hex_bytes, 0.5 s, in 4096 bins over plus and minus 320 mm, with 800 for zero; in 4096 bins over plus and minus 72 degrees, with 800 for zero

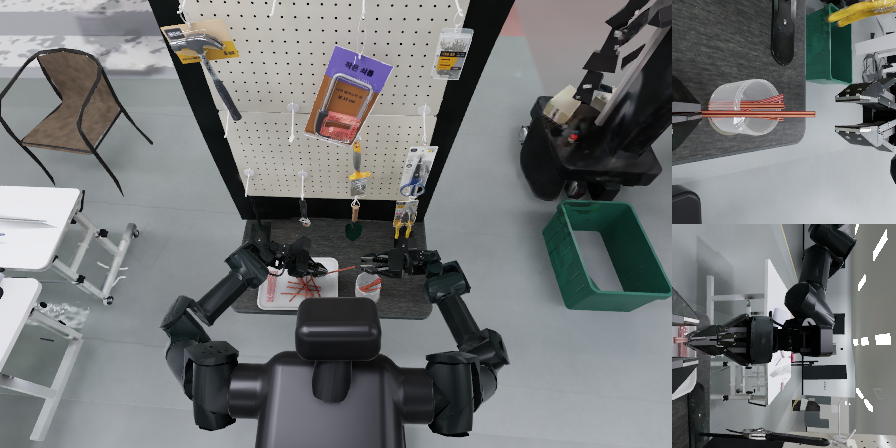R 74 1143 618, -99 8 5, 5 0 100, 24. L -69 1214 624, 79 61 -4, -5 0 -100, 3. Camera 1394, -2 83 56, 100 2 0

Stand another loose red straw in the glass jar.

7E27FE841800800800C637FE800802800800800FFF
